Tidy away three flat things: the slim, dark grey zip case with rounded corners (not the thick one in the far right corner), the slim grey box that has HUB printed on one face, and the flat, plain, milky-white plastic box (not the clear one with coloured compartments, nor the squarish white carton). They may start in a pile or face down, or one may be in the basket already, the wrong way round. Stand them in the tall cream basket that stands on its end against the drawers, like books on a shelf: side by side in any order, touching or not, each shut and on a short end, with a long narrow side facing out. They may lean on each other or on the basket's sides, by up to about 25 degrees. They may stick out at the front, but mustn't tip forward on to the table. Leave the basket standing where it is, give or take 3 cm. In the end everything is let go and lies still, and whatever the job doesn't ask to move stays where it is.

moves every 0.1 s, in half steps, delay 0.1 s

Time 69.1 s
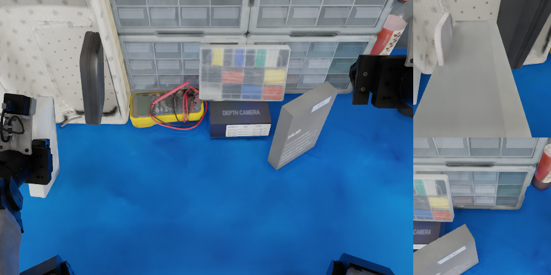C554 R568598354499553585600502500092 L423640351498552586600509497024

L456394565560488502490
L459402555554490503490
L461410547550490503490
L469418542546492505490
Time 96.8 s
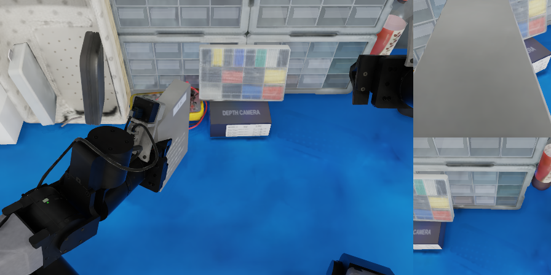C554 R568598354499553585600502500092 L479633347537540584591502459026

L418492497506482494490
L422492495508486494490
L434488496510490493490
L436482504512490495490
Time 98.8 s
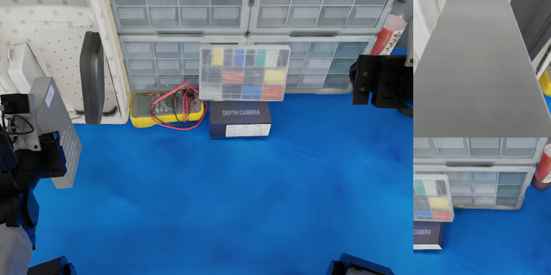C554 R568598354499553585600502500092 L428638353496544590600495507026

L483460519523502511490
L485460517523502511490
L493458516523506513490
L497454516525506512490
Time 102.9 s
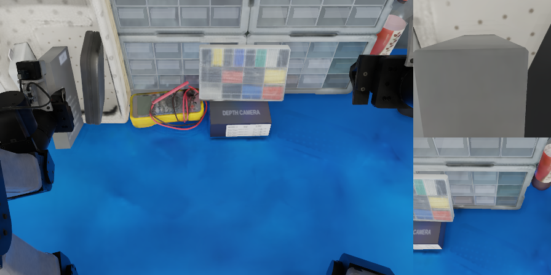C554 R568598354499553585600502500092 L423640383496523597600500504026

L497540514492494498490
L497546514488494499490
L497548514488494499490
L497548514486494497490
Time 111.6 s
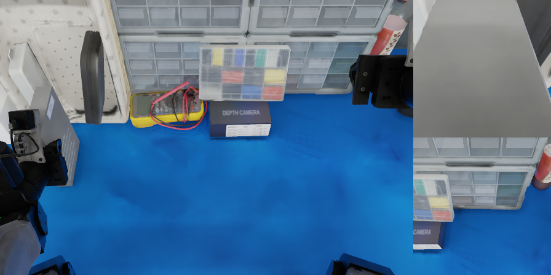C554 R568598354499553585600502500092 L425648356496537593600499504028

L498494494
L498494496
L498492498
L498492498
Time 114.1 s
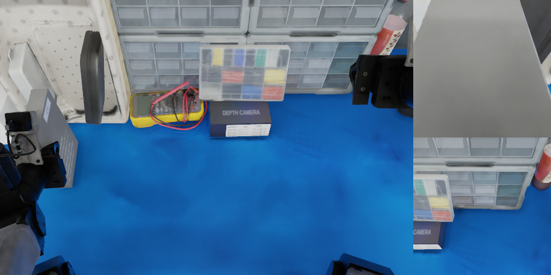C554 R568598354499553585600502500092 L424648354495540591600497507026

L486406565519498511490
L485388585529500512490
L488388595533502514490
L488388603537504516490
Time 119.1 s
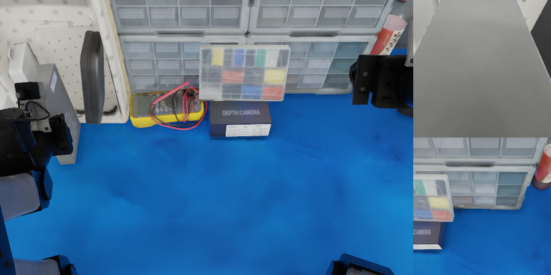C554 R568598354499553585600502500092 L423649372492538592599497510028

L502478492516504507500
L502474496518504507500
L500474496516504507500
L500480494514504507500
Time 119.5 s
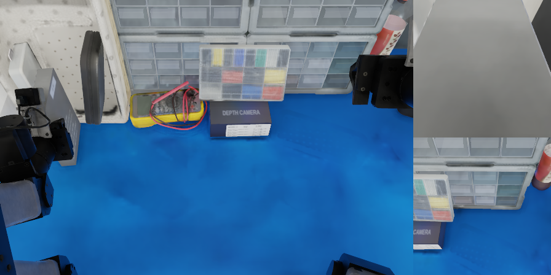C554 R568598354499553585600502500092 L423650370492537593599497510028

L500482494512504507500
L500482496510504507500
L500482498510504505500
L500484500510504505500
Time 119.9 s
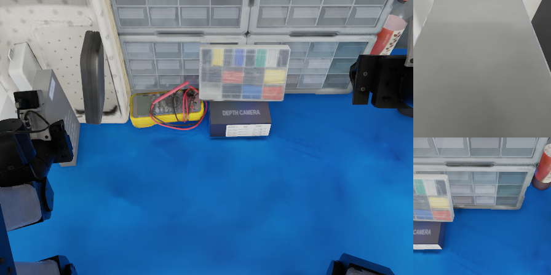C554 R568598354499553585600502500092 L423649369492536593599497510028

L500484502510504507500
L500484502508504507500
L500484502508504507500
L500484502508504505500
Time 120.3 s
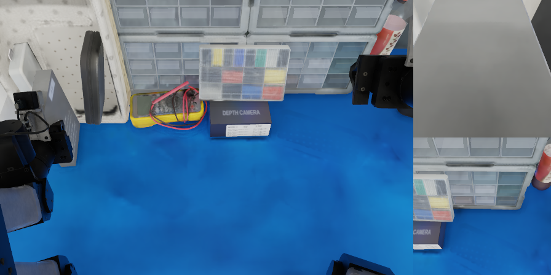C554 R568598354499553585600502500092 L423649368492535593600497509028

L500484502508502505500
L500484504506502506500
L500486506506502506500
L498486506506502506500
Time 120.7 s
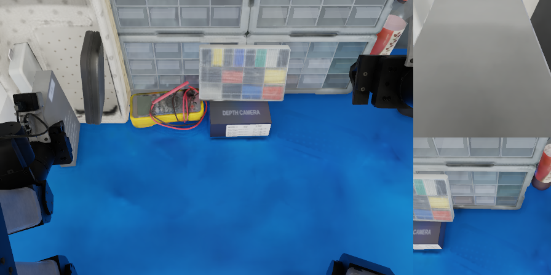C554 R568598354499553585600502500092 L423649368493534594600497509028

L498486506506500504500
L498486506504500504500
L496486506
L496486506504500502490
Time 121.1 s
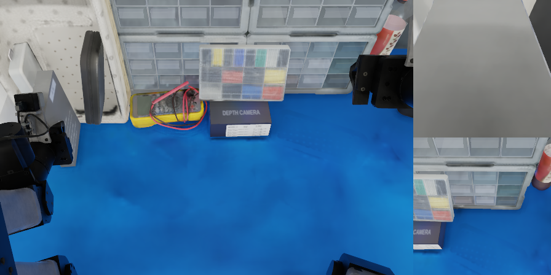C554 R568598354499553585600502500092 L423649368493534594600498508028

L496486506
L496486506504498502473
L496486506504498502474
L496486506504498502475
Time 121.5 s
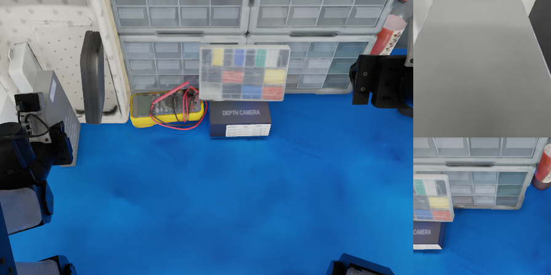C554 R568598354499553585600502500092 L423649368493534594600498508026

L498486506
L498486506
L498486506
L498486506
L498486506
L498480504
L500474504506502500490
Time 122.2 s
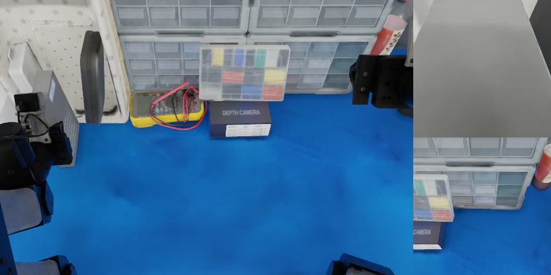C554 R568598354499553585600502500092 L423649368492534594600499509026

L502458504508502500490
L504444506508504500490
L504432504508504500490
L504426504506506500490
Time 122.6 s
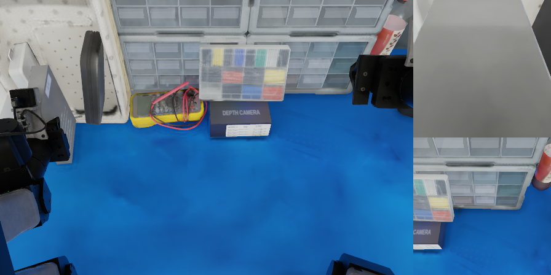C554 R568598354499553585600502500092 L422644368491532594600500510026

L506430502504506498490
L508436500500508496490
L512454499498508496490
L512468499496508494490
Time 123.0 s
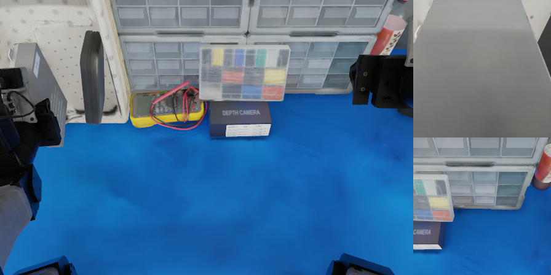C554 R568598354499553585600502500092 L421631368490527596599501510026

L512486499496508496490
L512496499498508496490
L512494501500508496490
L512488503504508498490
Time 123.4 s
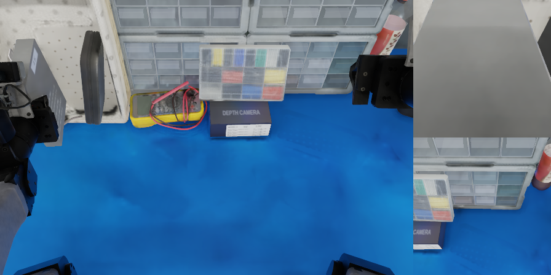C554 R568598354499553585600502500092 L422630368490530595599500510026

L510484503504508498490
L510482505506508498490
L508482505506508500490
L506484504506506500490
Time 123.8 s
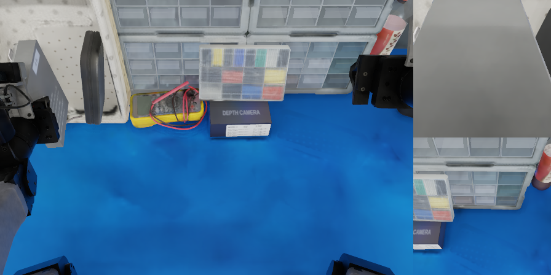C554 R568598354499553585600502500092 L422630368492531595600499508026

L504488504
L502490502
L498492502
L498492502
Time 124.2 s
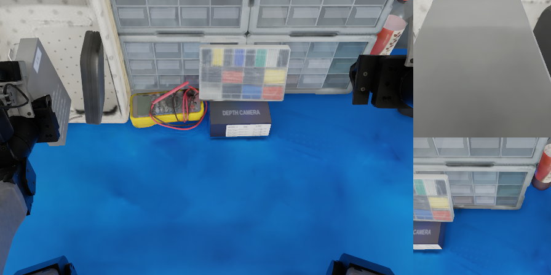C554 R568598354499553585600502500092 L423629368495530595600498506026

L498492502
L498494502
L498494502
L498494502
L498496502
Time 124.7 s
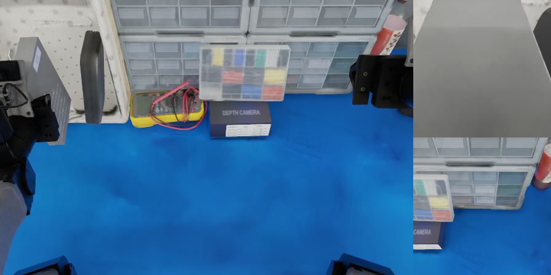C554 R568598354499553585600502500092 L423629368495529595600498506026

hold
hold
hold
hold
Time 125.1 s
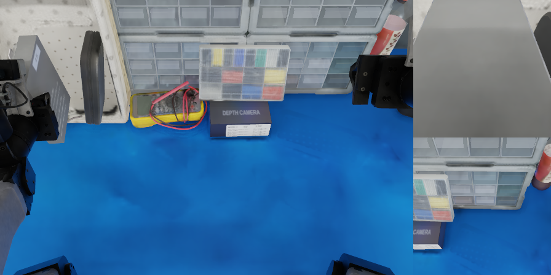C554 R568598354499553585600502500092 L423628368495528596600499506026

hold
L496498506500498500490
L495494514502496502490
L494498530
L493506543
L497514550496498500490
L501516552494498498490
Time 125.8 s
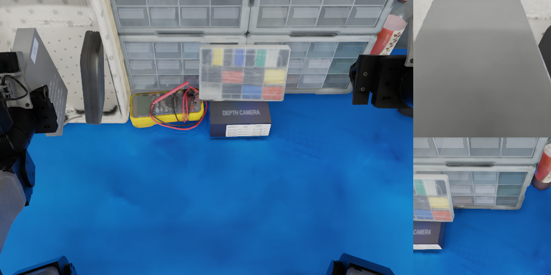C554 R568598354499553585600502500092 L422627372494527596600500507026

L501512552
L501514552
L501524544496498498490
L500532538496498498490
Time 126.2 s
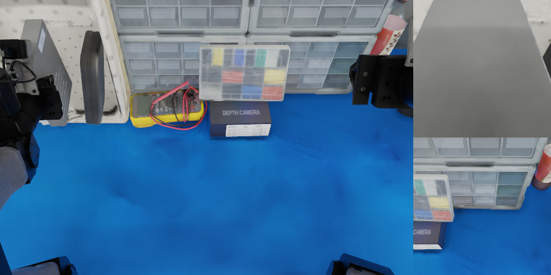C554 R568598354499553585600502500092 L422628381494529596600501506026

L502536530496496496490
L504538526496498496490
L503538520
L503536514
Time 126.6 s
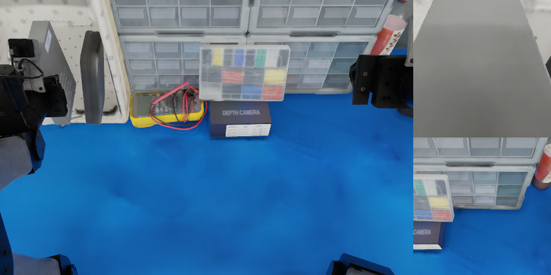C554 R568598354499553585600502500092 L422633385495531595600501505026

L503536510
L504540504
L506548500
L506560494494496496490
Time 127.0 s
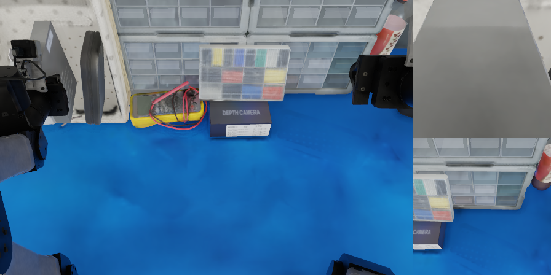C554 R568598354499553585600502500092 L422634387495529596600501505026

L506568494492496497490
L507576492490498495490
L509580489486498493490
L509590485480498493490
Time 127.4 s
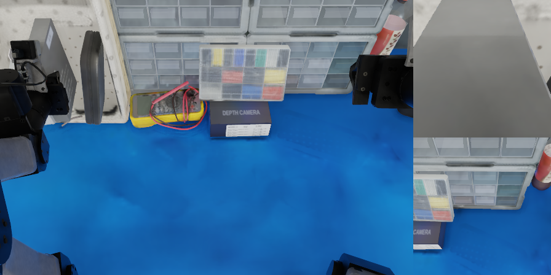C554 R568598354499553585600502500092 L421633388494523597600502505026

L511598483475498492490
L511606481471498492490
L511608479469498492490
L511614477467498490490
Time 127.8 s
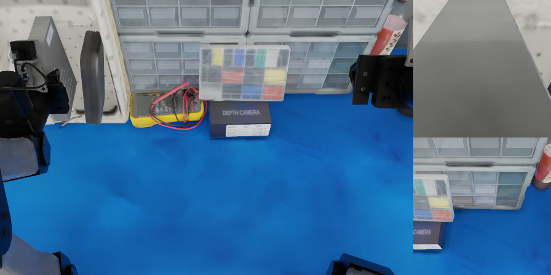C554 R568598354499553585600502500092 L421633389494519598600503505026

L510620475463498490490
L510606473467498490490
L512606473467498490490
L512604471467498490490
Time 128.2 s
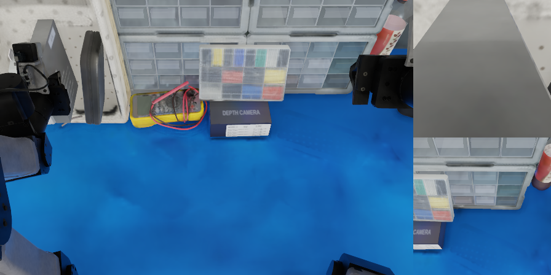C554 R568598354499553585600502500092 L421635389494520598600502505026

L510604471467498490490
L510604471467498490490
L510602471467498490490
L510594473469498492490
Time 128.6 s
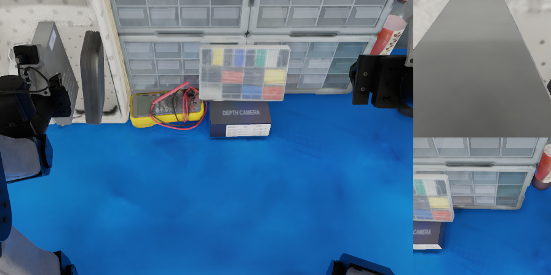C554 R568598354499553585600502500092 L421636389494520598600502505026

L509566479476498493490
L503526490488498497490
L505528490488498495490
L503526490488500497490
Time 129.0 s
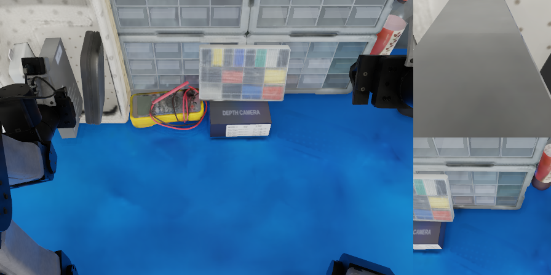C554 R568598354499553585600502500092 L422644387494529596600501506026

L503526490488500497490
L503526488488500497490
L503526488488500497490
L503526490488500497490
L503524490490500497490
L501522490490500497490
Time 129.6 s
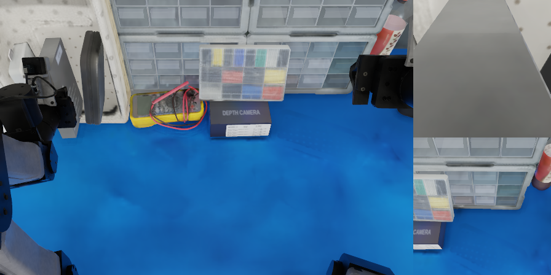C554 R568598354499553585600502500092 L422644387493529596600501507026

L501522490490500497490
L502522492492500497490
L502520492492500497490
L502518494494500496490
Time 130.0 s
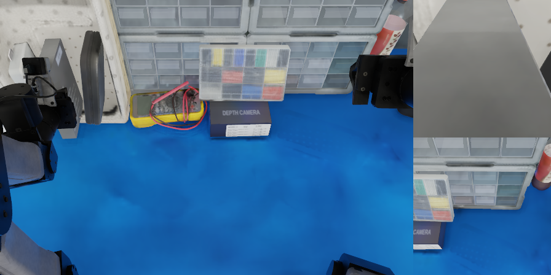C554 R568598354499553585600502500092 L422644387493530595600501507026

L502518494494500498490
L500518494494500498490
L500518494494500498490
L502518494494500498490
L500516496494500498490
L500516496
L500516496
L500516496
L500516496
L500516496
L500516496
L500516496
L500514496
L500514498
L500514498
L500508498498500498490
L500500498
L500488498504500500490
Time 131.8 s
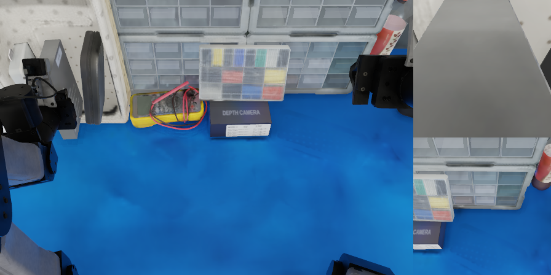C554 R568598354499553585600502500092 L422645386493531595600500507026

L500476500508500500490
L500470504514500499490
L500462508518500501490
L501458510520502501490
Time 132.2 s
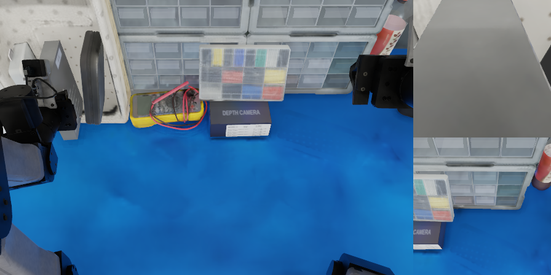C554 R568598354499553585600502500092 L422645386493531595600499507026

L499456512522502503490
L499454512522502503490
L501456514522502503490
L501458514520502503490
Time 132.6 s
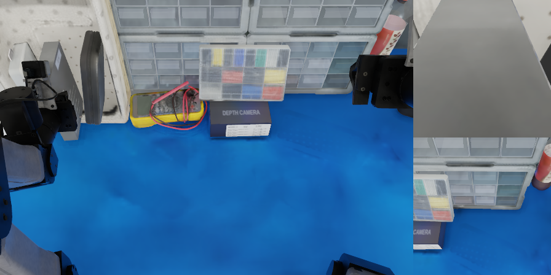C554 R568598354499553585600502500092 L423646385493531595600499507026

L499458514520502503490
L499456514520502503490
L499456514520502503490
L501458514520502503490
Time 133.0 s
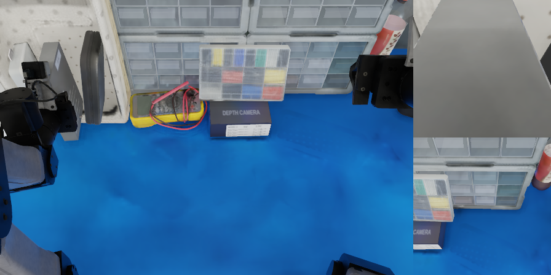C554 R568598354499553585600502500092 L423646385493531595600499508026

L501458514518502503490
L501456516518502505490
L501458514518502505490
L501458514518502505490
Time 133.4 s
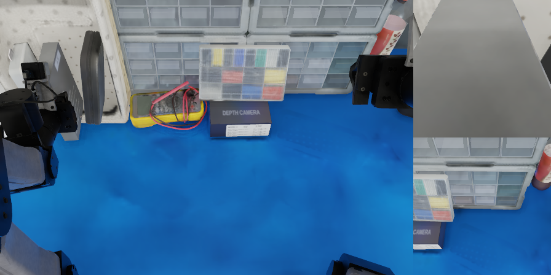C554 R568598354499553585600502500092 L422646385493530595600498508026

L501458514518502505490
L501458512516502505490
L500500500500500500490
hold
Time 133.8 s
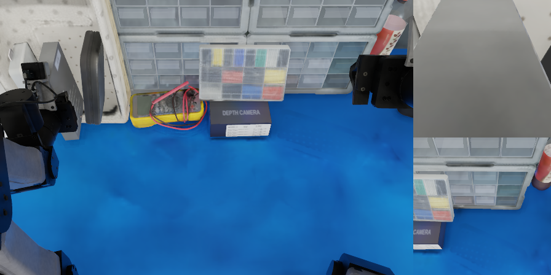C554 R568598354499553585600502500092 L422646385493529595600498508026

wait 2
L500494504502500502490
L500488508506500502490
L499492512504502504490
L497494514
L497496518
L495496522
L495496524
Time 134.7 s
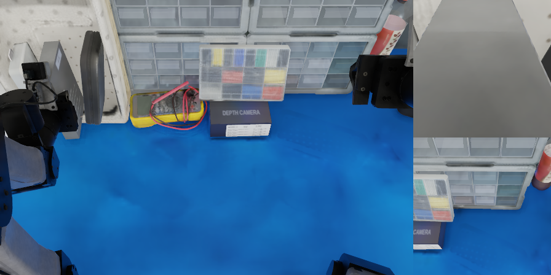C554 R568598354499553585600502500092 L423646386494528596600498507026

L496496526
L495496522
L497498520
L497498516
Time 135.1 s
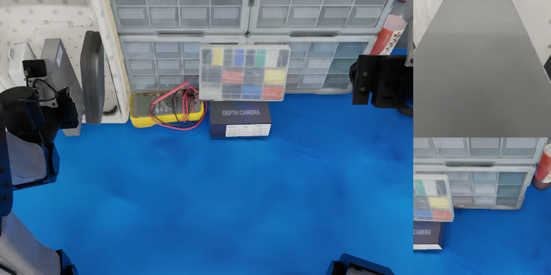C554 R568598354499553585600502500092 L423646388495527596600498506026

L497498514
L497498512
L497498512
L497498510
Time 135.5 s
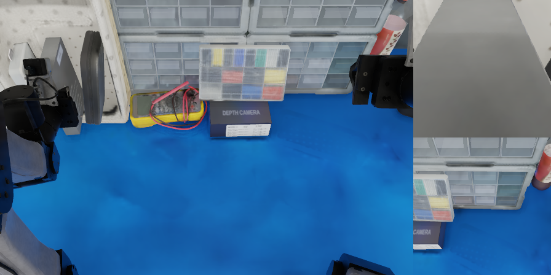C554 R568598354499553585600502500092 L423646389495527596600498506026

L496498506
L496498506
L496498506
L496498506
L496498506
L496498506
L496498506
L496498506
L496498506
L496500506
L498502502
L500506500500500502490
L500506500500500502514
L500506500
L500506500
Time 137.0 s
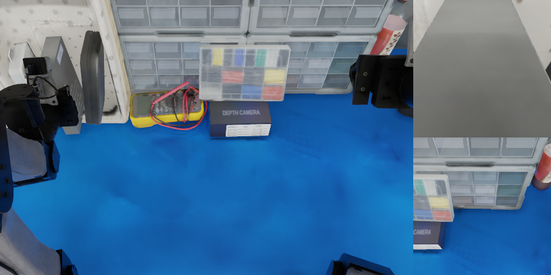C554 R568598354499553585600502500092 L423646390495528596600498506033

L498494498502498504490
L498492498502498504489
L496494498502498504494
L496494498
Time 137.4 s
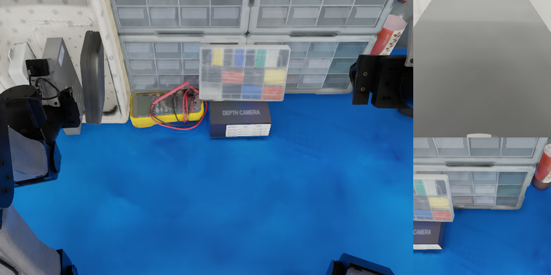C554 R568598354499553585600502500092 L423647390495528596600498505031

L496494498
L496494498
L496494498502498502515
L498494498502500502515
L498494498502500502509
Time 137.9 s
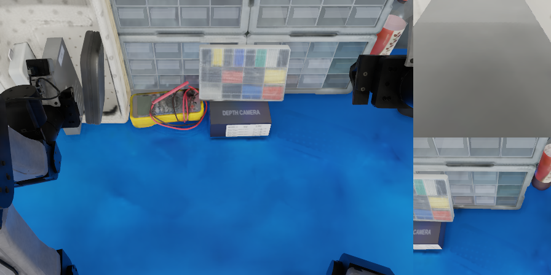C554 R568598354499553585600502500092 L423647390495528596600499505040

L500496498
L500498498
hold
L500498494
L499498490
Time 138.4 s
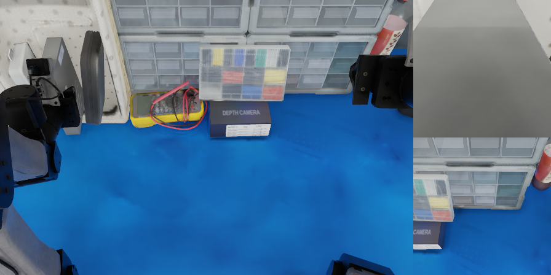C554 R568598354499553585600502500092 L423647390495527596600499505045

L501500480
L500498472
L500498466
L500496462
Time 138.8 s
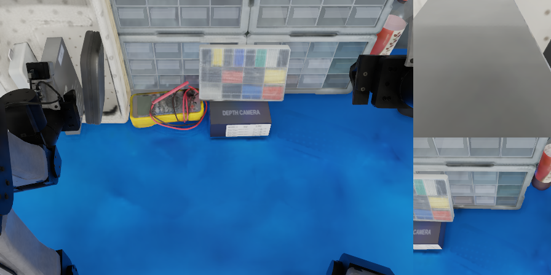C554 R568598354499553585600502500092 L424647387495528596600499505045

L500496460
L498496460
L497498456
L501498454498502498500
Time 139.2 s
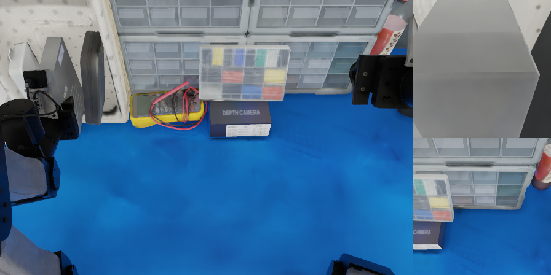C554 R568598354499553585600502500092 L424646381494527596600500507045

L505494448494502496500
L507496447490504497500
L507508451484504495500
L507526455478504493500
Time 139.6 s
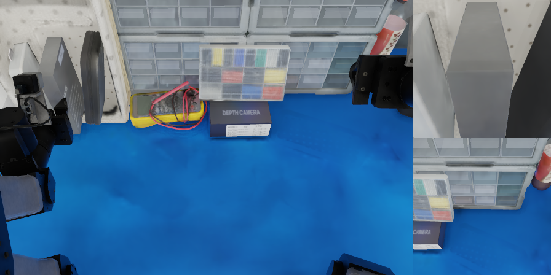C554 R568598354499553585600502500092 L423639374492521597600501508045

L508540459473504492500
L508544463475504492500
L508542465477504491500
L508540469477504491500
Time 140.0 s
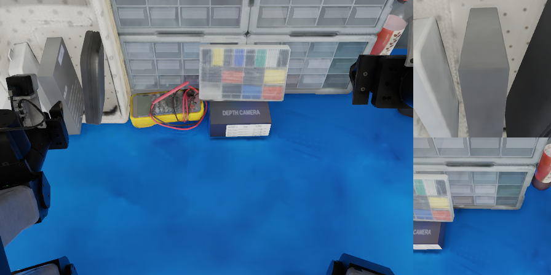C554 R568598354499553585600502500092 L423637370492524597600502508045

L508538475480504493500
L507534476482504493500
L507532476482504493500
L507528476484504493500
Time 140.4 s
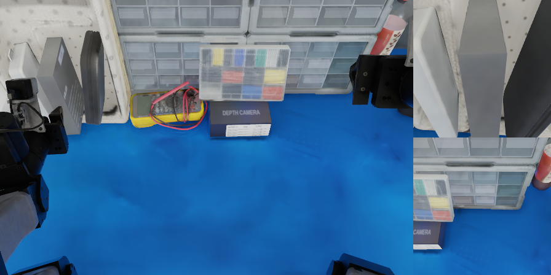C554 R568598354499553585600502500092 L424638367492527596600501508045

L507528482486504493500
L507530488486504493500
L505532490486504493500
L505528490488504493500
